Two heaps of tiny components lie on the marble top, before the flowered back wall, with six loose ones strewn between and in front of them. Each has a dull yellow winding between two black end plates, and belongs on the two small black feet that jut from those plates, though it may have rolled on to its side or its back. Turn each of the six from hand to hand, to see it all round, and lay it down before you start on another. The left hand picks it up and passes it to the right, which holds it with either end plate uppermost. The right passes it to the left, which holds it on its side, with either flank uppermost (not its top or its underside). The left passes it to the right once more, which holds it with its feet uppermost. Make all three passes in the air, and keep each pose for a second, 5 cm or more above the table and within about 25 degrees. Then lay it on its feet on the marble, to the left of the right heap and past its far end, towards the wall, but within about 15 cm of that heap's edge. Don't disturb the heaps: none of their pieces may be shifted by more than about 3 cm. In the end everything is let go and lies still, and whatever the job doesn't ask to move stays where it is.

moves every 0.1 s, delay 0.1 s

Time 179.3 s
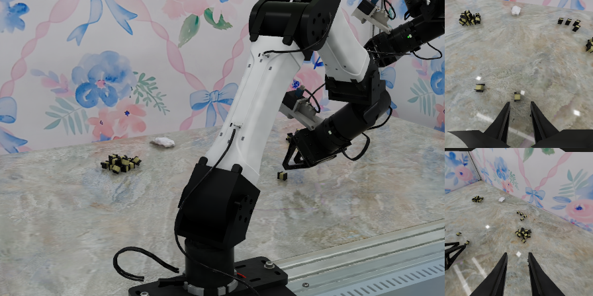C517 R572560579422551535541501591032 L534601530445563555571500570033

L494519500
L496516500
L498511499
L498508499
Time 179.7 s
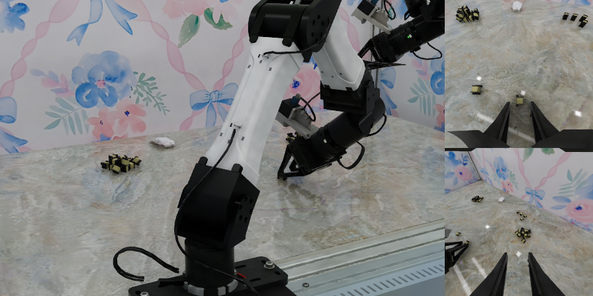C517 R573560579422552535542501591032 L533604530445563555571501570033

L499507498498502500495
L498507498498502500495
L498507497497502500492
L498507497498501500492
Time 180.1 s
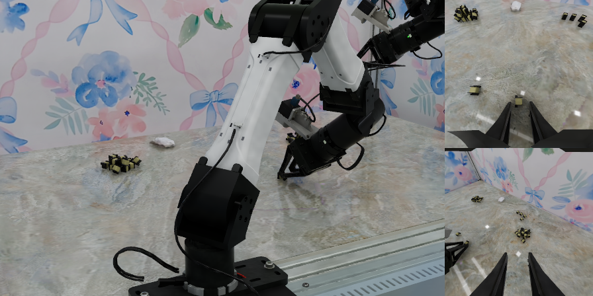C517 R573559579422552535542501591032 L532605530445563555572501570026

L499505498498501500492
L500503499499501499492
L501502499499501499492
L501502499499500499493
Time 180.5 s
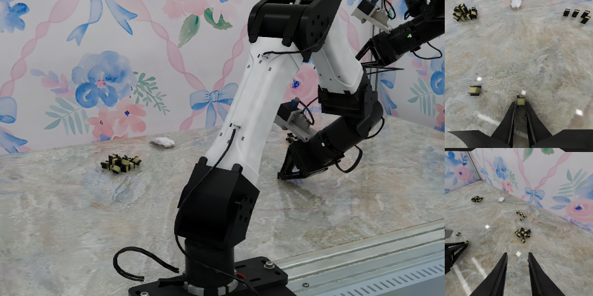C517 R573559579422552535542501591032 L532606530446564555572502569014

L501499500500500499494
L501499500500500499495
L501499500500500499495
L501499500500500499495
